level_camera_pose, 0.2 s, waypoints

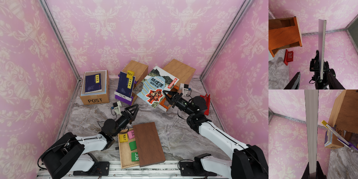R 176 586 459, -75 -6 66, 12 97 23, 6. L 15 642 392, 70 -19 69, -7 -98 -20, 49. Camera 885, 0 77 63, 100 0 0
R544647365425494566512597523006 L504661348570481569493402480049

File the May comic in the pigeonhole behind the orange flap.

R544647365425494566512597523000 L504655349568475569488404476049
